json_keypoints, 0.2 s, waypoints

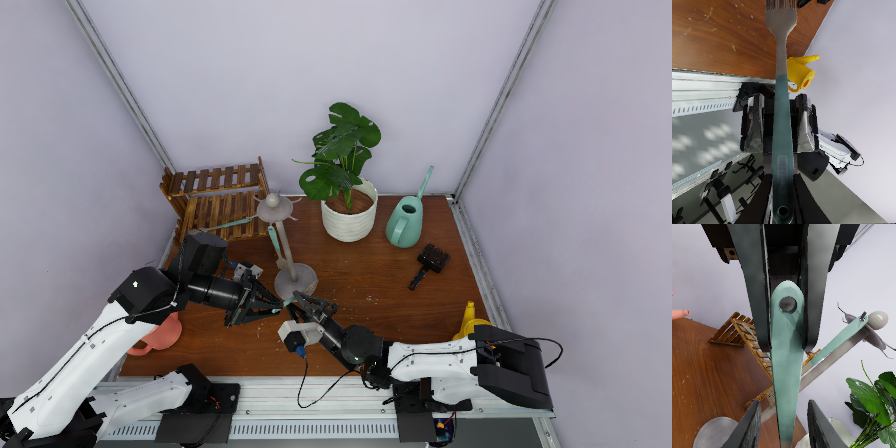R 159 39 274, 64 75 15, 46 -53 72, 34. L 126 68 318, -3 -84 -55, 46 -50 73, 15. Camera -108 -62 892, 62 0 -78, -1 -100 -1
{"right": {"points": [82.0, -51.2, 256.2, 146.9, 53.2, 254.4, 171.3, 24.8, 292.9]}, "left": {"points": [129.7, 168.4, 383.6, 133.8, 59.5, 330.5, 117.8, 76.9, 305.0]}}

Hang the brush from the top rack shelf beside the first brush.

{"right": {"points": [81.9, -51.2, 256.4, 147.9, 52.0, 256.0, 170.4, 25.9, 291.5]}, "left": {"points": [129.8, 168.4, 383.6, 130.4, 63.2, 325.1, 121.2, 73.2, 310.4]}}
